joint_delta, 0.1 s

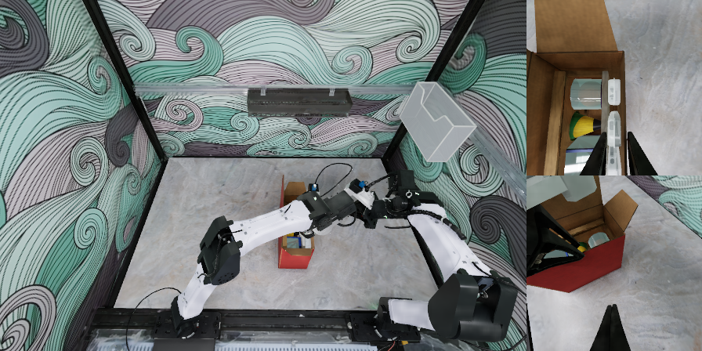R joints -3 77 63 -52 -43 -54, 299 -205 216, 36 67 -65, 87 -49 -3, 0. L joints -64 121 115 -66 -30 -58, 284 -84 184, 56 -2 -83, -3 -100 1, 22. Camera -122 68 884, 65 1 -76, 1 -100 0

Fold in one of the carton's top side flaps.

R584622553655557612500 L476480533448496487501
